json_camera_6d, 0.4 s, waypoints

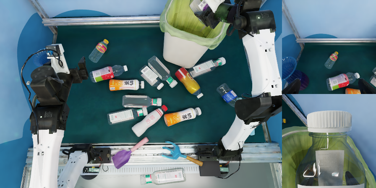R 238 -334 661, -47 -51 72, 62 -77 -14, 49. L -257 -124 618, -3 -77 63, 100 -4 0, 89. Camera 878, -1 -31 -95
{"right": {"position": [0.238, -0.334, 0.661], "rotation": [-0.627, -0.384, -0.678, 0.621, -0.772, -0.136], "gripper": 0.049}, "left": {"position": [-0.257, -0.124, 0.618], "rotation": [-0.021, -0.632, -0.774, 0.999, -0.039, 0.004], "gripper": 0.089}}

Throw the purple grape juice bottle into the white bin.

{"right": {"position": [0.242, -0.346, 0.645], "rotation": [-0.610, -0.348, -0.712, 0.634, -0.753, -0.175], "gripper": 0.043}, "left": {"position": [-0.257, -0.124, 0.618], "rotation": [-0.022, -0.631, -0.775, 0.999, -0.040, 0.004], "gripper": 0.090}}
